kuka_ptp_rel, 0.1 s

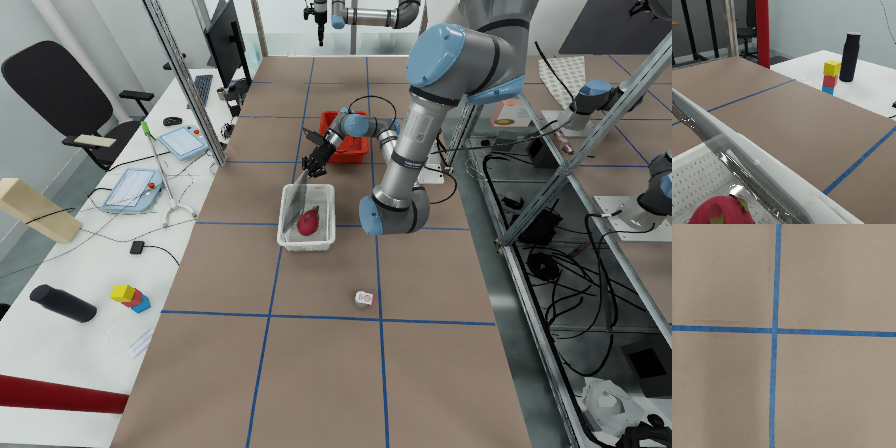R joints 91 -90 95 -93 131 0, 503 -823 244, 3 -6 -100, -2 -100 6, 87. L joints -25 -124 -108 -51 -57 -126, 509 307 193, 57 63 -53, 74 -67 0, 1. Camera 337 1120 1022, 3 -58 -81, -100 -3 -2

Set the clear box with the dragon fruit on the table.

L: PTP_REL {A1 0.39, A2 1.78, A3 -0.91, A4 -3.03, A5 1.17, A6 2.36}
L: GRIP(0.0)
